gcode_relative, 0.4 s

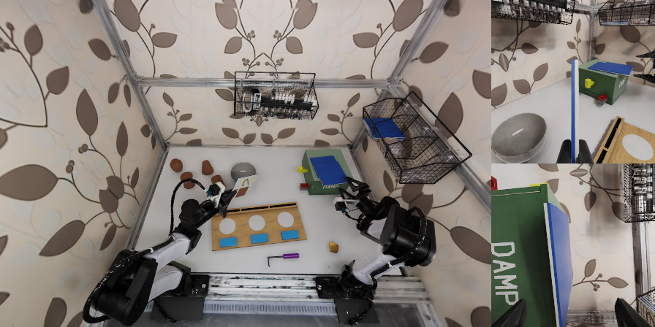R 366 -365 154, 90 43 -4, 8 -7 99, 74. L 288 114 216, 67 -75 1, -75 -67 0, 5. Camera -124 55 898, 63 1 -77, 1 -100 -1

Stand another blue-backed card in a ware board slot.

T1 G91 G1 X16.2 Y-1.6 Z-11.8 A-0.5 B-1.3 C2.1 S72.3
T2 G91 G1 X0.0 Y0.0 Z0.0 A0.0 B0.0 C0.0 S0.0
